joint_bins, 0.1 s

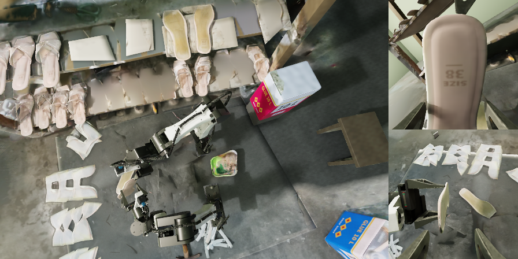R joints 21 71 59 -30 -5 7, 339 -46 418, 67 33 -66, 33 -93 -14, 56. L joints -1 119 44 72 72 35, 394 19 326, 29 -96 -1, -81 -24 -53, 72. Camera 80 26 1294, -5 -23 -97, -98 19 0

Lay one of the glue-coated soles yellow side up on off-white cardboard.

128 128 128 128 129 128 153 128 128 128 128 128 128 85
